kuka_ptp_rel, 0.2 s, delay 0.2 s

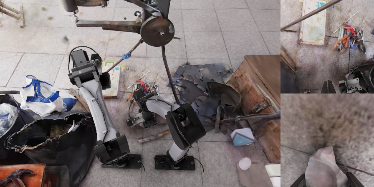R joints 34 92 52 -50 1 -78, 211 7 19, -1 -1 -100, 93 37 -1, 58. L joints 25 79 99 -85 19 15, 278 210 298, 50 -12 -86, 7 -98 18, 0. Camera -154 39 933, 52 1 -86, 3 -100 0

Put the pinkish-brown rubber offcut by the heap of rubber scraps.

R: PTP_REL {A1 -0.02, A2 -0.03, A3 -0.05, A4 0.00, A5 0.00, A6 -0.06}
R: GRIP(47.5)
